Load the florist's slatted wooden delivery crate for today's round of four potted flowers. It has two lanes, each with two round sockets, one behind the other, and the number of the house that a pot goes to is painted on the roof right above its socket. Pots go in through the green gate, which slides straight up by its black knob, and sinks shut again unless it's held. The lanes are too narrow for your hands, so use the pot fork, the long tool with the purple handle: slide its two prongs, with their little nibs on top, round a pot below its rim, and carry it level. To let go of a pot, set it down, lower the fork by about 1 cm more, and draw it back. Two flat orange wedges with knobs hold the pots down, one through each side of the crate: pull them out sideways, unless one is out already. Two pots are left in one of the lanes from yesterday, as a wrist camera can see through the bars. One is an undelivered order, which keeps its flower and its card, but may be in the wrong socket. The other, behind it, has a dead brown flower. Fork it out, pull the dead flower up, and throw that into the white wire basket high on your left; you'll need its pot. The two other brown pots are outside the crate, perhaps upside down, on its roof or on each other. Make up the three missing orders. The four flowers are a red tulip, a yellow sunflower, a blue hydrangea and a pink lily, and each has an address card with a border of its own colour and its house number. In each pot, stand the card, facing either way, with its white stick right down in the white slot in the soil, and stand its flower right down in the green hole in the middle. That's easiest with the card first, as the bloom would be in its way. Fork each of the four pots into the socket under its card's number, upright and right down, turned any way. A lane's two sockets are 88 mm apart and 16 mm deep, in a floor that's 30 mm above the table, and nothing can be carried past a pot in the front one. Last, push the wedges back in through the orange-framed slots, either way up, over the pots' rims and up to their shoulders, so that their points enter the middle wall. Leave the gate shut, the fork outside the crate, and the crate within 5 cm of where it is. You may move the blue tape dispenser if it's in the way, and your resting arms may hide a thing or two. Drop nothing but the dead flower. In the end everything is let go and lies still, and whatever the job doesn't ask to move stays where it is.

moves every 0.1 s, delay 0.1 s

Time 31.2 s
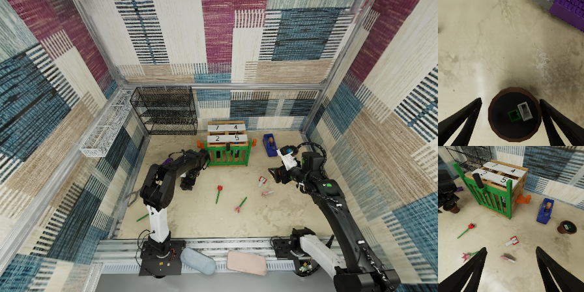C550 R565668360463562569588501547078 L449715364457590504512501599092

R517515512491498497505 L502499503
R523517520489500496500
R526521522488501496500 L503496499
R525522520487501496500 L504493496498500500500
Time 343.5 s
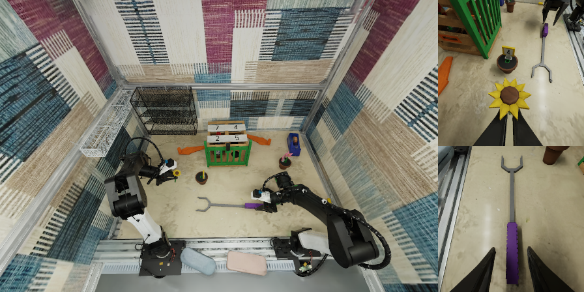C550 R543714330431572503506501600051 L442695361578561513518497402006

L511493511502502492494
L511494512502502492494
L511494512502503492494
L509495509501502493494
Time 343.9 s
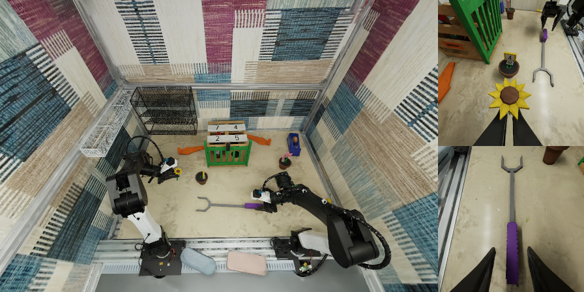C550 R543714330431572503506501600051 L444694363581557512517498401006

L507495507501502495494
L505496504501501496494
L505496504501501496494
L505496504500501496494
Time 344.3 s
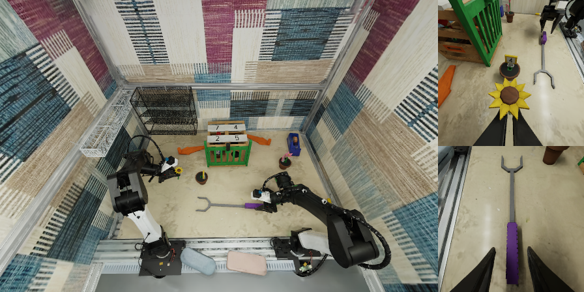C550 R543714330431572503506501600051 L445694364582556512516498401006

L505497504500501496494
L504498504500501497494
L503499502
hold
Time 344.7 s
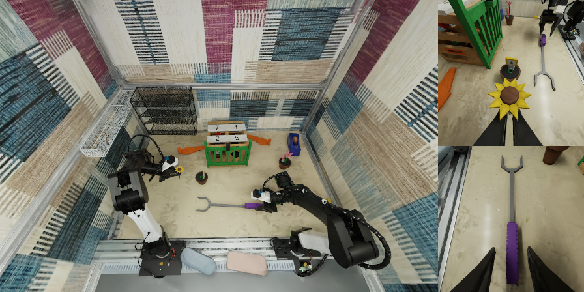C550 R543714330431572503506501600051 L446694365584553511515498401006

hold
hold
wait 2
L509497504501500495494
L518493509503499490494
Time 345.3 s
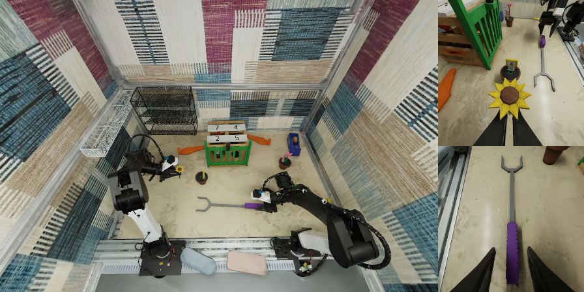C550 R543714330431572503506501600051 L447693365585552511515498401006

L531493514504500486494
L538494517505501484494
L540502514504501486494
L536506511503500490494
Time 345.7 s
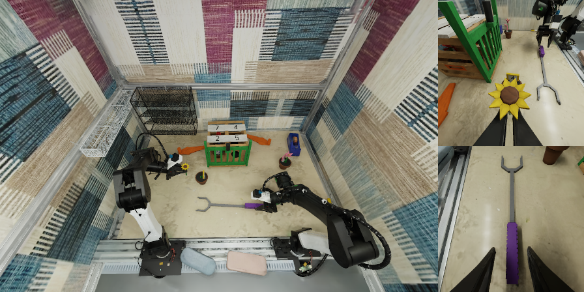C550 R543714330431572503506501600051 L458691368591540510510501401006

L523506509503498494494
L517504509504497496494
L514502509506497498494
L514500507507498499494
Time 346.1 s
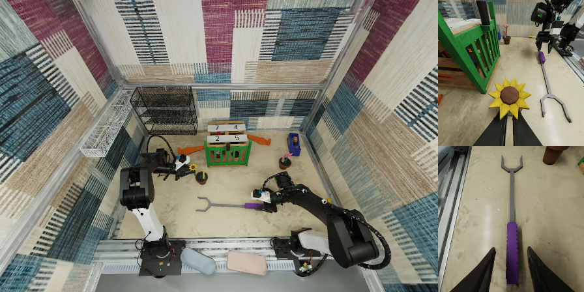C550 R543714330431572503506501600051 L466696369593535509511498401006

L511496506507498500494
L508494505507498500494
L506495503506498500494
L507496501505499500494
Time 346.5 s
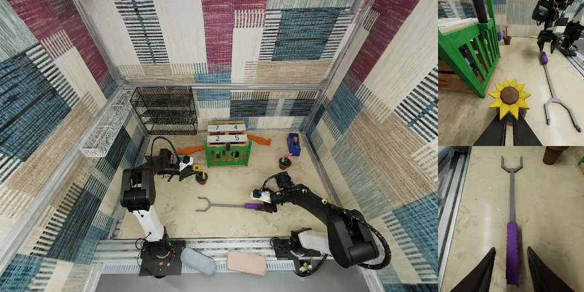C550 R543714330431572503506501600051 L470697369593535510511501401006

L507497500504499500494
L507497500504499500494
L507496500504499500494
L505495500505499500494
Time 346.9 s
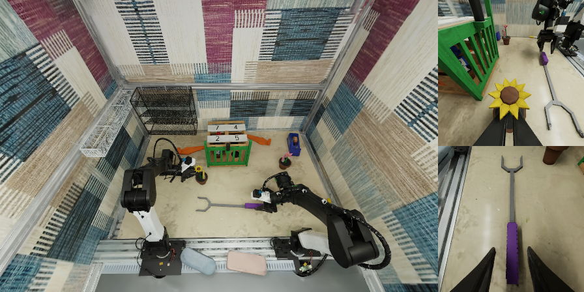C550 R543714330431572503506501600051 L472698368593534509510500401006

L503494501505499500494
L500494501504499500494
L499494501504499500494
L499494501504499501494
